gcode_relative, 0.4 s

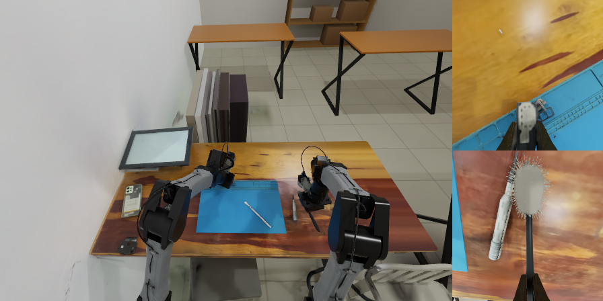R 339 -294 59, -1 1 -100, 20 -98 -1, 7. L 501 29 48, 52 -29 -80, -48 -88 1, 20. Camera -67 5 823, 69 3 -72, 2 -100 -3

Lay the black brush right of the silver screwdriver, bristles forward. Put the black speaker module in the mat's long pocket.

T1 G91 G1 X15.5 Y-41.0 Z-13.0 A0.1 B0.0 C-11.6 S0.0
T2 G91 G1 X-0.6 Y-24.4 Z2.6 A-0.1 B-0.4 C-17.0 S0.0
